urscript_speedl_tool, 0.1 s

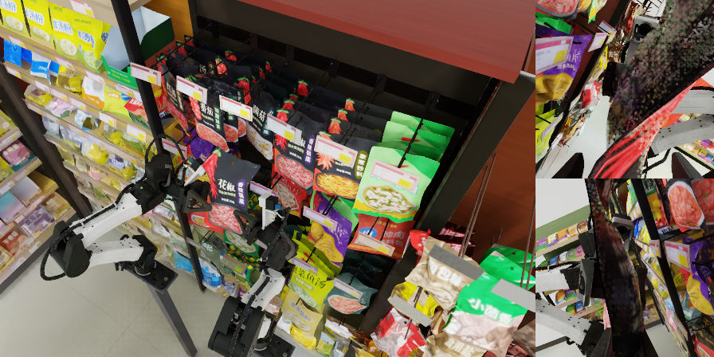R -82 917 627, -78 -16 60, 52 38 77, 18. L -159 923 660, 90 3 -43, -34 -55 -76, 65. Camera 2273, 0 77 63, 100 0 0

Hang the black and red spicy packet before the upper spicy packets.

speedl(in_tool([0.000, 0.000, 0.000, 0.00, 0.00, 0.00]), a=5) # right
rq_move(248) # right
speedl(in_tool([0.000, 0.000, 0.000, -0.04, -0.03, -0.01]), a=5) # left
rq_move(138) # left
